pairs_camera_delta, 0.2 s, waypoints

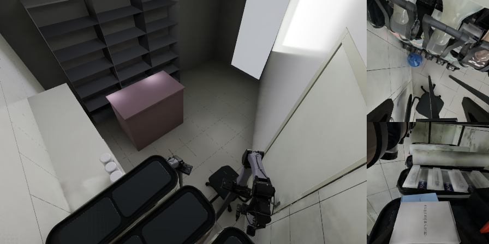R -99 657 1226, 59 75 -31, -79 43 -44, 71. L 320 516 886, -19 88 44, -92 -32 24, 92. Camera 1526, 0 -64 -77

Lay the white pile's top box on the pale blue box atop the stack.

R: position x=+1 y=+0 z=+2 rotation rx=+0.4 ry=+1.0 rz=-2.1 grip=-3 | L: position x=+0 y=+0 z=+0
